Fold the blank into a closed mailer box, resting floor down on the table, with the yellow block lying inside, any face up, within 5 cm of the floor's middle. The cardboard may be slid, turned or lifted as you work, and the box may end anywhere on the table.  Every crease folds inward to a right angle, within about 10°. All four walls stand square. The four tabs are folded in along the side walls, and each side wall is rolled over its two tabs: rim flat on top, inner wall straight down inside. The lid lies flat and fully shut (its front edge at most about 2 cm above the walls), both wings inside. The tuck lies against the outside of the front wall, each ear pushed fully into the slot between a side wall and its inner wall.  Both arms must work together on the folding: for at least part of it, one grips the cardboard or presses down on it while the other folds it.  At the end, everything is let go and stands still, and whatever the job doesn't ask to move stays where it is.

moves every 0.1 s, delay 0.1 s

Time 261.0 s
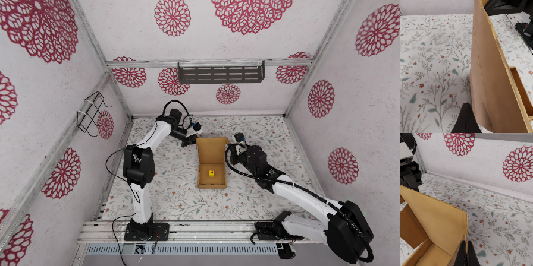C551 R532666366455528585588500547002 L500679376584552489489498401000

L503493490
L504492489
L504492491
L504492493
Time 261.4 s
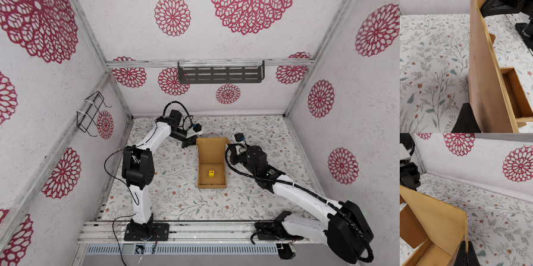C551 R532666366455528585589500547002 L501679375584553490489498401000

L504492494
L503493494
L503493494
L503493494
L503493494
L503493494
L503493494
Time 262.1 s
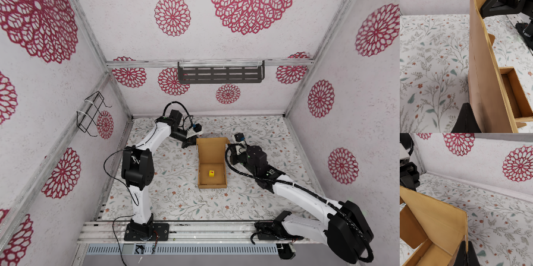C551 R532666366455528585589500546002 L501679375584553490489498401000

L503494495
L502496496
L501498497
L501499498
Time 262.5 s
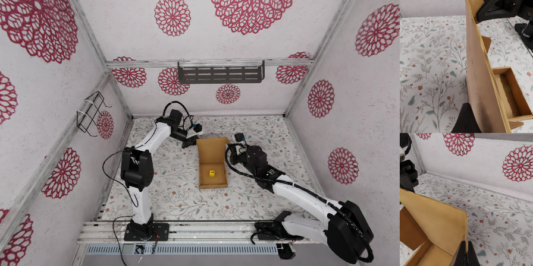C551 R532666366455529585589501546002 L501677374585552490489500401000

L501499498
L501499498
hold
L501499499
L501499499
hold
hold
L501499499
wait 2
R498500499500507499500
